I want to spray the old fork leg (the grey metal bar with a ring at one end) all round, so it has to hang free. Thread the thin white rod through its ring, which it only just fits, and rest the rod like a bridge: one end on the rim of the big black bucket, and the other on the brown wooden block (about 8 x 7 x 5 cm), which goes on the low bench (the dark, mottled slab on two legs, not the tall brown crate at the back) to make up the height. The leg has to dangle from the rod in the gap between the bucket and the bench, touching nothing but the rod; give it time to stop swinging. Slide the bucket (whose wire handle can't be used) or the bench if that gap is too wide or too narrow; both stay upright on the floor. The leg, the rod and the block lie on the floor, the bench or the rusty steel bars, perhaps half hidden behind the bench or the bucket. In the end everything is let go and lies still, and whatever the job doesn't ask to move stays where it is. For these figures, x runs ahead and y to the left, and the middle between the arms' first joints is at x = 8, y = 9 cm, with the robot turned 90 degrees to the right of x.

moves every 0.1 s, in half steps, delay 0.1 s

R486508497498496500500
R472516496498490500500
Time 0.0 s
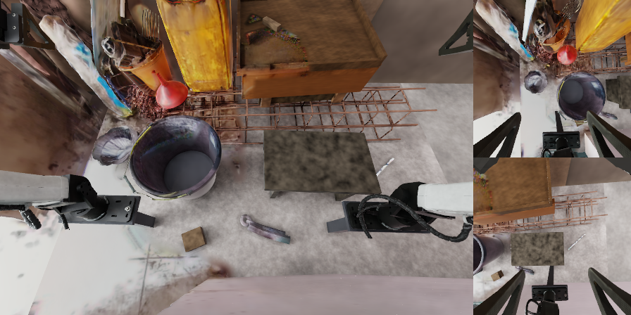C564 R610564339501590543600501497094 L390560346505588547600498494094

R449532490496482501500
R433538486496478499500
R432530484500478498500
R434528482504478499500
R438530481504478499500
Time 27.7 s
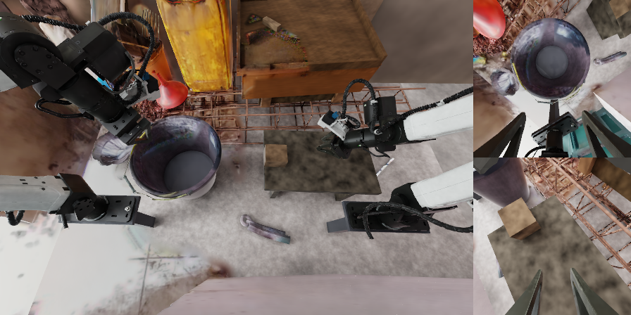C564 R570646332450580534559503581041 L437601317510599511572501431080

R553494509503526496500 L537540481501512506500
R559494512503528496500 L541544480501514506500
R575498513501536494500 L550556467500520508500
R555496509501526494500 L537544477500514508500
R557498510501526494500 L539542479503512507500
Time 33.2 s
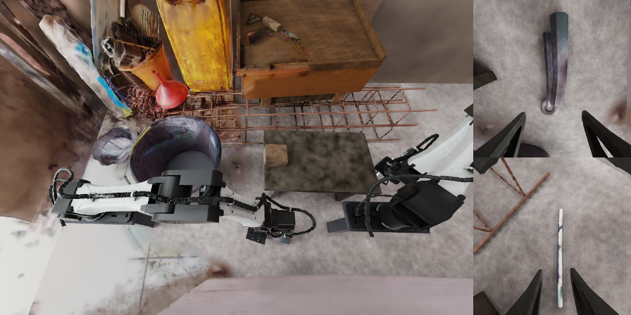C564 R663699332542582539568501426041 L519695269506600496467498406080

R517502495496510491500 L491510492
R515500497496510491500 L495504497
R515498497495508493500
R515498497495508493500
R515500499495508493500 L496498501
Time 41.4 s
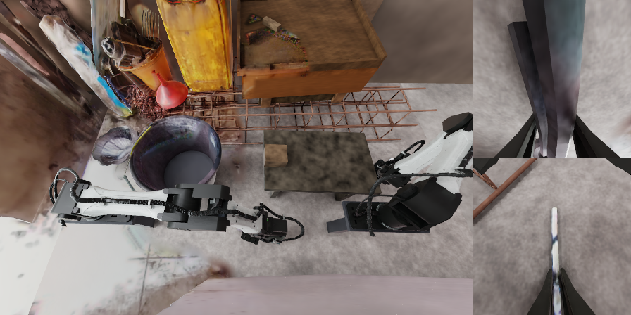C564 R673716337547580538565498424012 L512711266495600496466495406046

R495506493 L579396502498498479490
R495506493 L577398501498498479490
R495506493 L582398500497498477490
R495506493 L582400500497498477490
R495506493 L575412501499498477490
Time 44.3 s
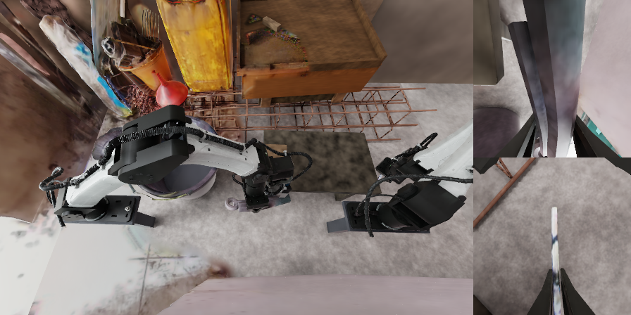C564 R665699331532590531572498431012 L512662284505593465519465408046

R468398508502468513490 L475464491470466516490
R460396504502466513490 L476460495471466514490
R475416511505474507490 L483466492475474511490
R478416518509472506490 L485466495473474511490
R470414516511470506490 L485464493473472511490
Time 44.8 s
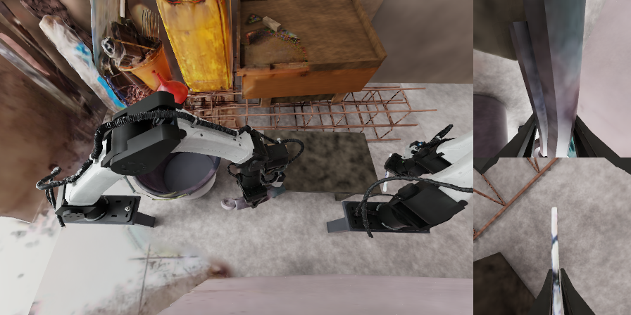C564 R656687328517594531582504443012 L509658286506590457536458417046

R455402509511466508490 L485462495469468512490
R470416516512474502490 L485466493474474509490
R468418518514472503490 L487464493473474511490
R456418516513470505490 L487464491471472510490
R442406515513466507490 L486460491469470512490
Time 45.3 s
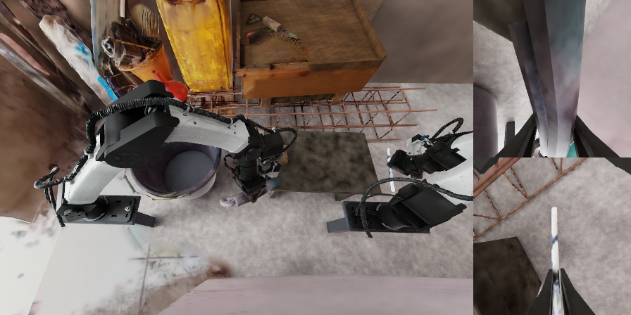C564 R648675326505594533590510457012 L508654289510587451550453427046

R459422520514472503490 L488466489471476510490
R456424524516470503490 L487464493471474510490
R440426523515466505490 L487462493469472510490
R426414522515462507490 L487458493467468512490
R421408529517460506490 L487456495465466513490
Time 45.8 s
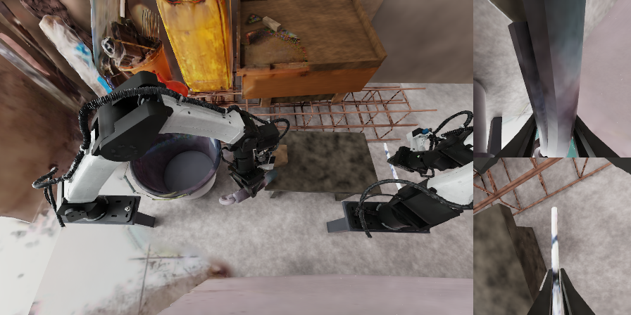C564 R639663326496593537595515473012 L506649292515583446563450440046

R418412530517458506490 L489454496463466513490
R415416526515458507490 L487454495463466513490
R412420523513458507490 L485454493460468514490
R410420522513460507490 L486454491460468514490
R411420525515460507490 L487454491460468514490
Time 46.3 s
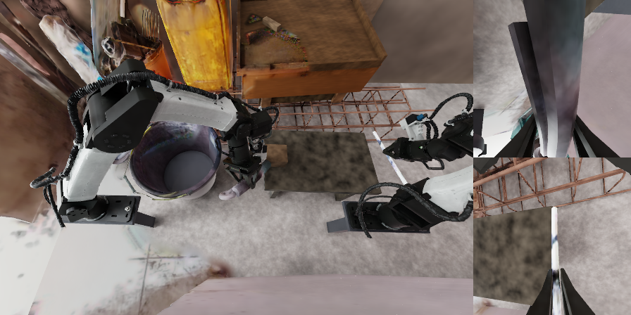C564 R625650330485591539598518498012 L505644296521577440575448460046

R434438521513472507490 L491460486465476509490
R436438524513472505490 L493458486465476509490
R433432529514470503490 L490458488463474511490
R423416537516464501490 L489454492461470512490
R445424540518474500490 L490460490463474509490
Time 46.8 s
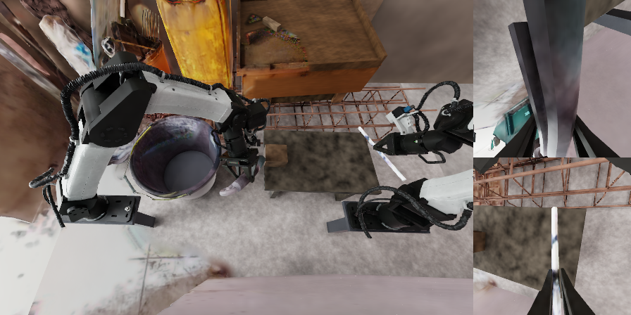C564 R612642330474590535596521517012 L504640299527572436583449476046

R444424535518474500490 L490458490463474509490
R434426532516474501490 L492456490461474510490
R420418533516468501490 L492454490459472510490
R438426534516476501490 L492458488463476509490
R439426528516478501490 L491454492462476508490
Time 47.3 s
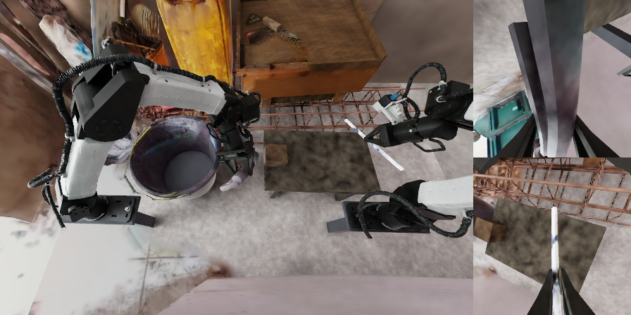C564 R600634333469590532591519536012 L502637302533568434587452494046

R432426525516478501490 L491452492460474508490
R418420524516474501490 L491450494457472510490
R436426526518480502490 L494456491462476508490
R436428522518482500490 L494454491460476508490
R431430517518482500490 L492452490458474508490
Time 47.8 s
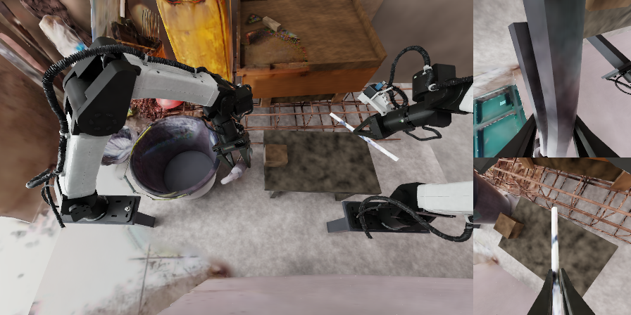C564 R588627334464589528584519550012 L501633305539563433589456509046

R415422517518476500490 L489450494453472509490
R437428520518484500490 L489454492458476508490
R438430516520486500490 L493454494458476508490
R431432510522484500490 L491452492458474508490
R415424507524478503490 L491450494454472507490
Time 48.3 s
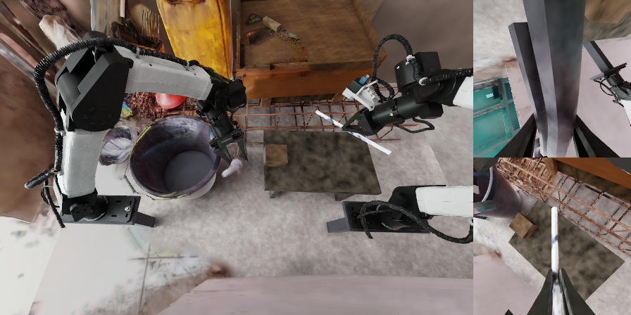C564 R574621332461589523575516564012 L499629308545558432589462526046

R432430511524484505490 L491454492458476506490
R434428511525486505490 L495452497456474503490
R428430504525484507490 L493452496456474505490
R413424498529478508490 L492450500452472505490
R429426506527484510490 L496454499459476502490
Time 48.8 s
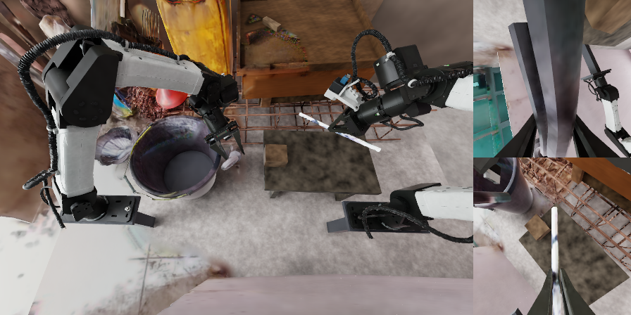C564 R560617328458588520563513576012 L496625311551553432586471542046

R430426502528486512490 L496454501457476501490
R425424499530484514490 L494456499455474501490
R408422489532478515490 L493454503453472501490
R424424501531484517490 L496456501457476499490
R424420501532486521490 L498456508458474497490
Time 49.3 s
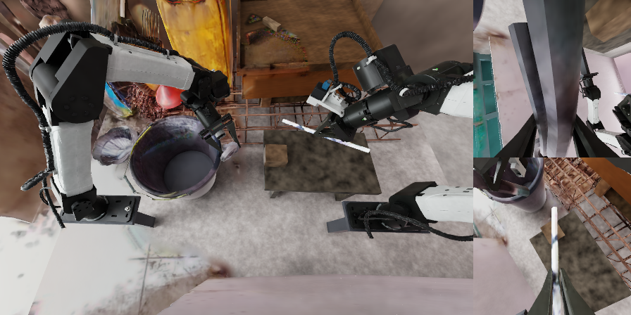C564 R548613321455588515550511586012 L493622314558548434580481557046

R419416498534484523490 L498456510458474496490
R403410486537478528490 L496456511456470497490
R417414497535484528490 L498460508460476496490
R416412499534486532490 L497462514458474494490
R417412497532488531490 L497462516457474491490
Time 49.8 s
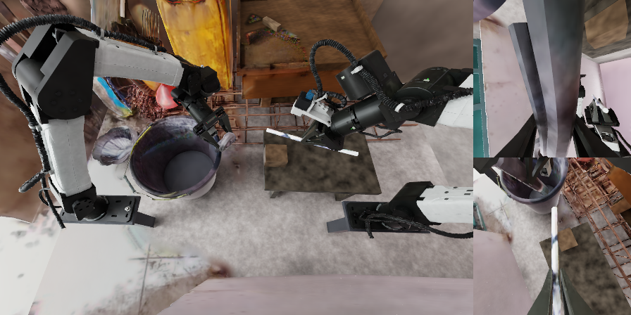C564 R538611315450586514537507592012 L490620318565544438572490569046

R410410492532486533490 L493464515457472491490
R421412498530490533490 L496464511461476490490
R426412513528494532490 L498462512462478488490
R428414522526498532490 L502462513462480486490
R428416524525498530490 L500464512464480487490
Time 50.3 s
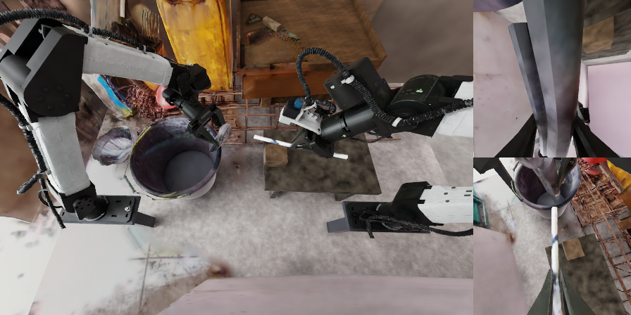C564 R529608310445583513528503596012 L487619321573539444561500579046

R432424523521500527490 L498466510466482487490
R439430520519500526490 L499466506468486485490
R443430519519500526490 L504464503471490484490
R445430521517502526490 L504466503471490484490
R444430523517502526490 L502468500471490484490
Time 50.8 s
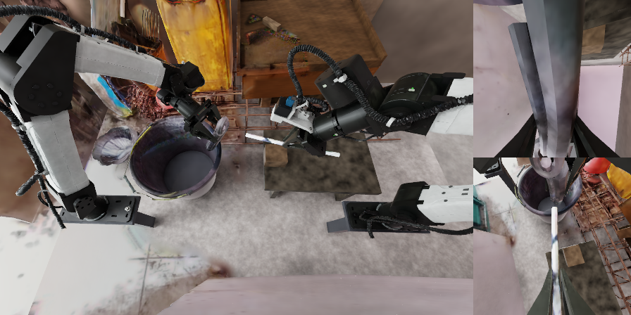C564 R524607310444582514526502596012 L485618324577537448554505584046

R442430525517502526490 L500468502469490483490
R446430524517502526490 L500466500471492484490
R451430521517502526490 L504466499475494483490
R455430519517502526490 L505466495477496483490
R458432518517502526490 L506468491477498481490
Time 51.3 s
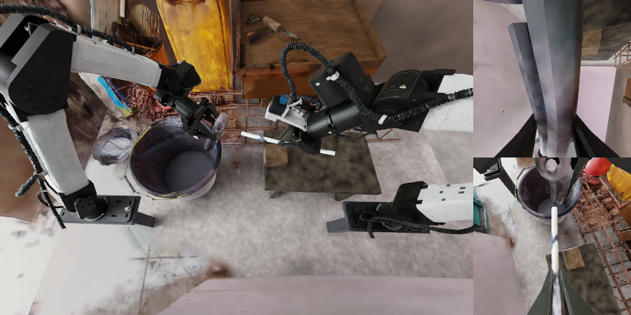C564 R522606311444582514527502596012 L484618325580535451550509586046

R460432518517502526490 L508468491479500481490
R460432518517502526490 L506470491479500481490
R464436517518502524490 L506470493481500484490
R472448515514500519490 L506476493483500484490
R483462511511500515490 L503480495486500487490
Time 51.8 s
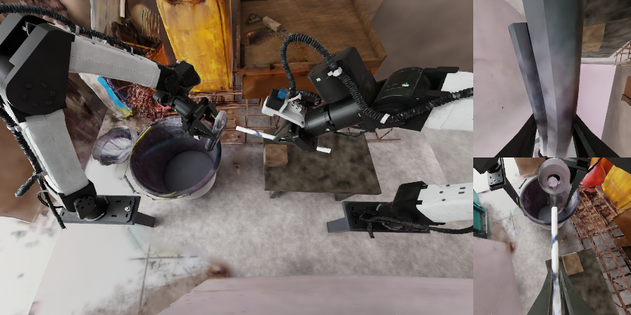C564 R518601312439577517527500596012 L485616325581530450549511586046

R493474507506500509490 L503486495490502490490
R497486504503500505490 L503492496491502494490
R500496502 L500496498495500497490
hold
L500506500
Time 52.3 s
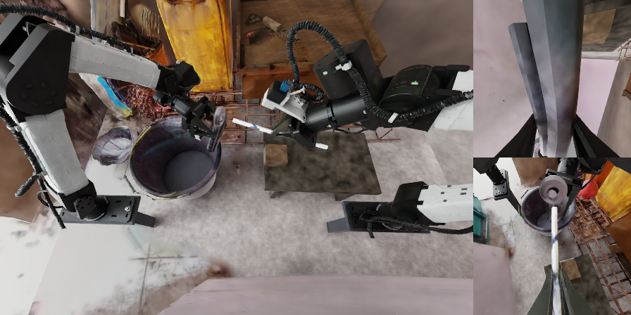C564 R516598313436574520527498596012 L485613324582524449550512586046

L500506500
L500506500
R495496503 L500506500
R487490503 L500506500
R480488506 L500506500
R479498504497500493490 L500506500
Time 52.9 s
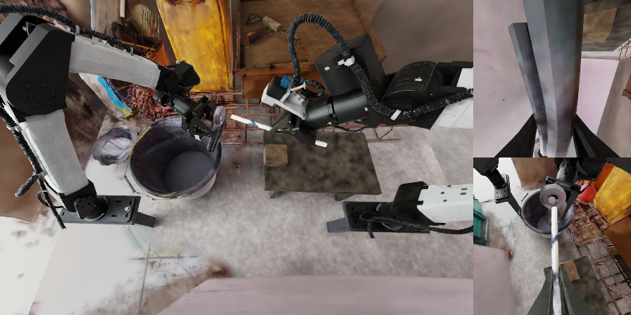C564 R514593315433571522527496596012 L485613324583524449550513586046

R482514498494500489490 L500506500
R489526496491500486490 L500506500
R495534495491502486490 L500506500
R497540495491502486490 L500506500
R497544493491500486490 L500506500
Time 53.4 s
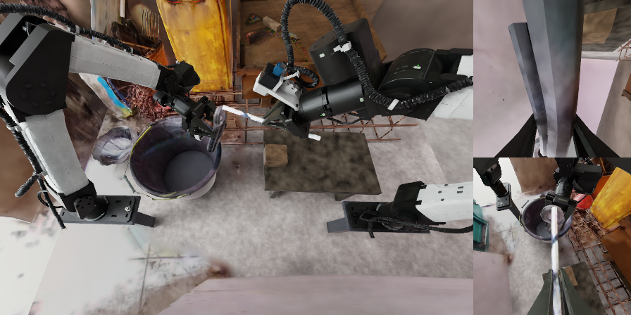C564 R510591316433571523527495596012 L485613324583524449550513586046

R495542495490500488490 L500506500
R495538497492500490490 L500506500
R495534495492500490490 L500504500
R497534493494500491490
R497532493494498491490
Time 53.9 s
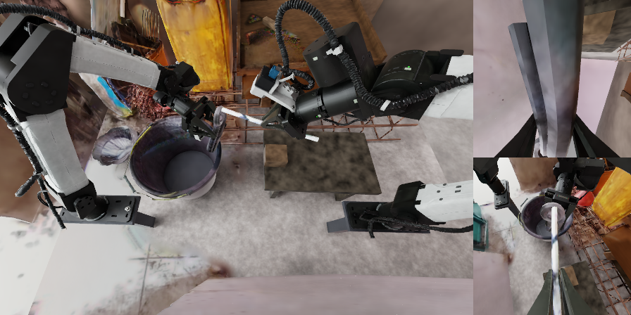C564 R510592316434572522528496596012 L485614325583524449549513586046

R497532493494498491490
R497532493494498491490
R497530493493498493490
R500528490493498493490 L503496496
R500522490495498495490 L505492495
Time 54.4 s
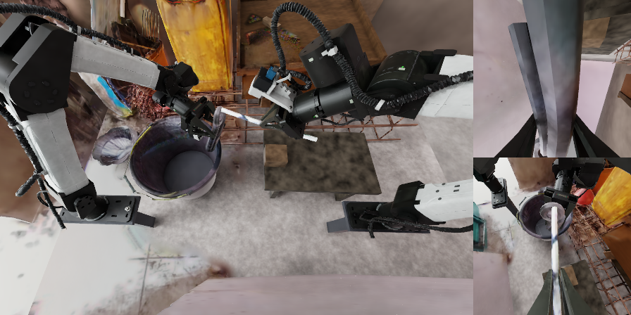C564 R509594317435573522529496596012 L484615326583526450548514587046

R502522490495498495490 L505488495
R502520490495498495490 L505488495
R506520489495498495490 L505490495
R511520488495498495490 L505490495
R515522487495498495490 L505490495
R521524486495498495490 L505490495
R521524486495498495490 L505490495
R521526488495498495490 L505490495
R518528489495498495490 L503490496
R518528491495498495490 L502490498
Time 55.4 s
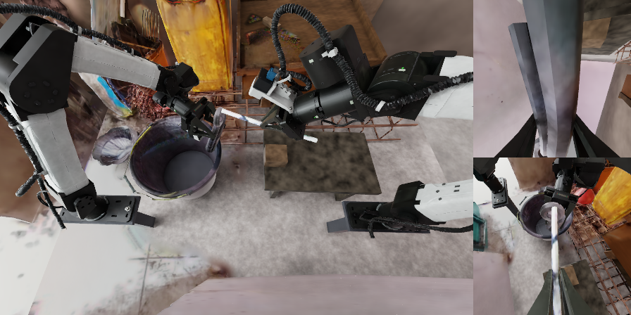C564 R510594316435573522528496596012 L484615325583526450548514586046

R518528491495498495490 L502490498
R518528491495498495490 L502490498
R518528491495498495490 L502490498
R518526491495498495490 L502490498
R518526491495498495490 L502490498
R518526491495498495490 L502490498
R518526491495498495490 L502490498
R523528488495498495490 L502490498
R527528487495498495490 L502490498
R533530486495498495490 L502490498
R537530487495498493490 L502490500
R535522487 L497494505
R531506490 L491502514
R535502491 L493504515504496503490
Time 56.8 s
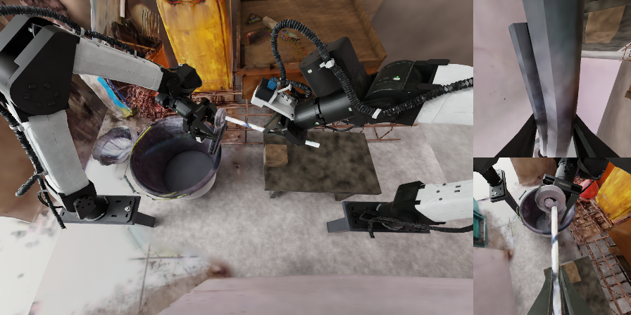C564 R512599315438575520528497596012 L486614323582522447551514585046

R532498492 L493504513504498503490
R528496493 L494504511
R524494495 L496504509
R524496495 L497504505
R524496495 L500504502
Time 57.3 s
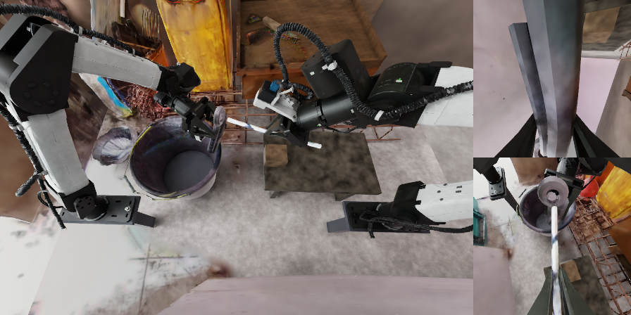C564 R513599314438575520528497596012 L485613324583522448550513585046

R524496495 L498508500
R520496494 L498510500
R511498494 L498508500
R507504495 L500506500
R503506496 L500506500
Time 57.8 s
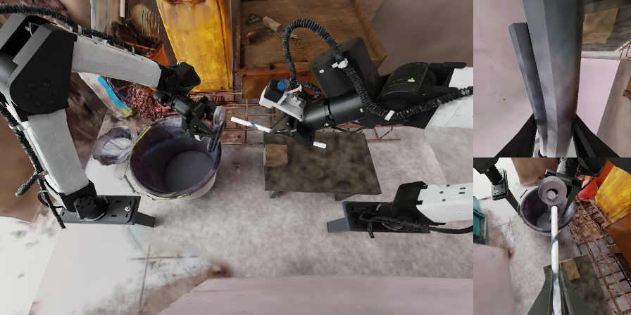C564 R516598314436575520527497596012 L485613324582523448550513585046

R502504498 L500506500
L500504500
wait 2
R495496503 L500504500
R491494504
R485492505
R480488506500502498490
R478486506
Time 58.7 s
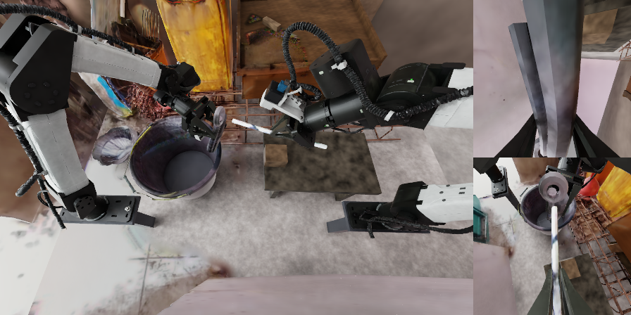C564 R516598313437575519527498596012 L485614324582524448550513585046

R475484511
R473486511500502498490
R476492509
R480494506
R483494505
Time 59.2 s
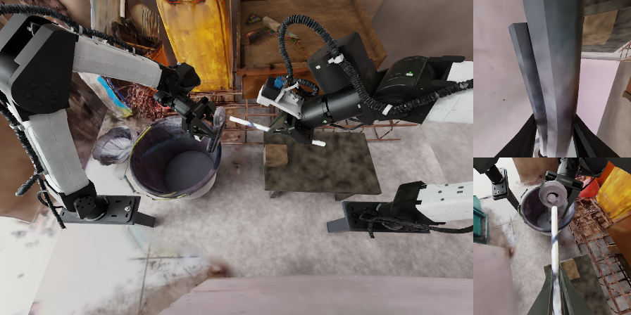C564 R515597314437576519526498596012 L485614324582524448550513585046

R485494505
R482494507
R482492507
R486494507
R493496505
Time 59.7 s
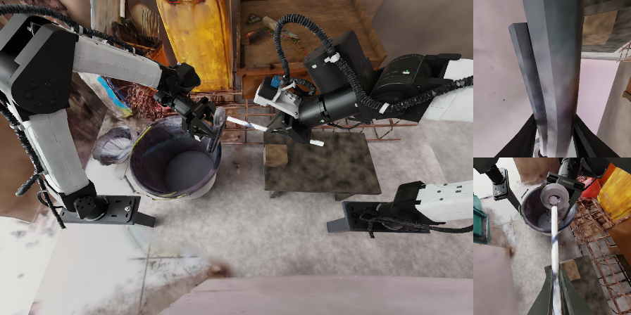C564 R513596314437576518526498597012 L485614324582524448550513585046

R499500504
hold
hold
hold
R494500501
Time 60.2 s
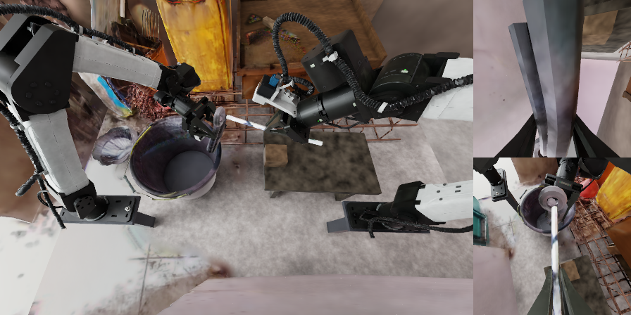C564 R512596315438576519527498596012 L485614324582524448550513585046

R487498502
R483498503
R481496504
R487496503
R493496503
R497498504
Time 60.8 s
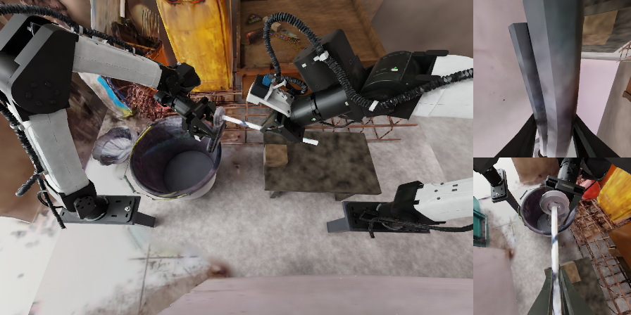C564 R510596315438577519527498596012 L485614324582524448550513585046

hold
hold
R498498502
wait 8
R497498504
R495496503
R491496504
R485494505
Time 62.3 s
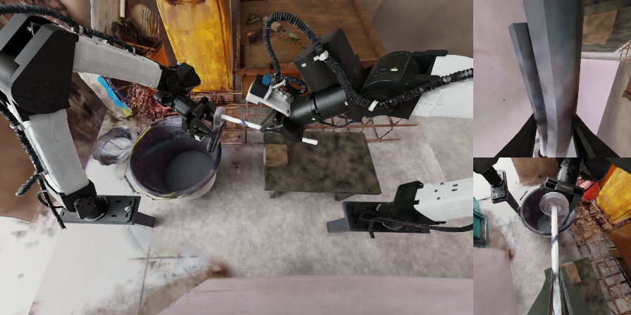C564 R509596315438576519527498596012 L485614324582524448550513585046

R485492505
R483490505
R483490505
R480492506
R480492506
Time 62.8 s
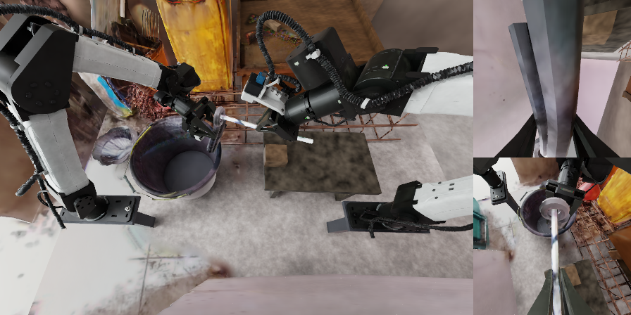C564 R506596316438576519527498596012 L485614324582524448550513585046

R480492508
R484492507
R485492505
R485492505
R480490506
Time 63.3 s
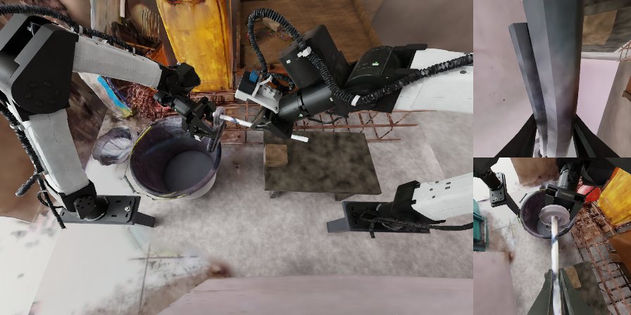C564 R504596317438576519527498596012 L485614324582524448550513585046

R478492508
R478492508
R480492508
R487492505
R487492505
